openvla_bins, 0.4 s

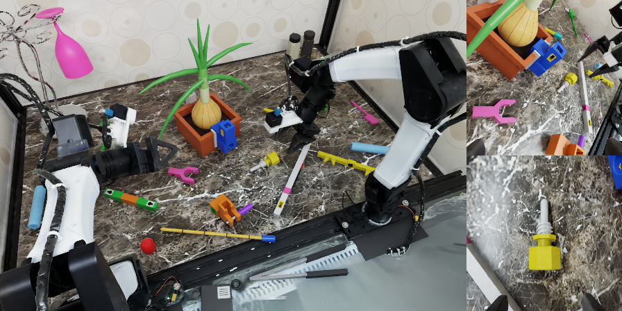R 144 -36 870, -44 72 54, -45 -70 56, 61. L -170 -6 707, 62 -20 76, 76 -11 -64, 94. Camera 730, 0 -62 -78

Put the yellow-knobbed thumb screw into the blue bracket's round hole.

128 128 128 128 128 128 162 128 127 128 129 127 128 255
